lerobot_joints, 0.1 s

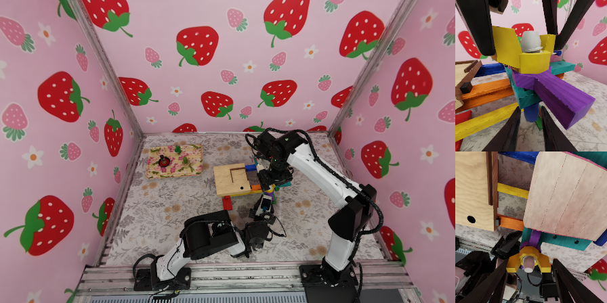R joints 36 107 110 -93 -1 15, 272 -103 209, -1 2 -100, 36 -93 -2, 67. L joints -73 125 49 75 -53 -1, 264 -96 115, 94 -33 -2, -33 -94 -1, 32. Camera -107 71 893, 63 -1 -78, -2 -100 0
{"right_j1.pos": 36.3, "right_j2.pos": 107.0, "right_j3.pos": 109.8, "right_j4.pos": -92.8, "right_j5.pos": -1.0, "right_j6.pos": 14.5, "right_grip.pos": 71, "left_j1.pos": -73.0, "left_j2.pos": 124.9, "left_j3.pos": 48.9, "left_j4.pos": 74.6, "left_j5.pos": -53.3, "left_j6.pos": -0.6, "left_grip.pos": 34}

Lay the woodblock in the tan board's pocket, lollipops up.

{"right_j1.pos": 36.4, "right_j2.pos": 107.3, "right_j3.pos": 109.7, "right_j4.pos": -92.8, "right_j5.pos": -0.8, "right_j6.pos": 13.7, "right_grip.pos": 71, "left_j1.pos": -73.0, "left_j2.pos": 124.9, "left_j3.pos": 48.9, "left_j4.pos": 75.1, "left_j5.pos": -52.6, "left_j6.pos": -0.4, "left_grip.pos": 34}
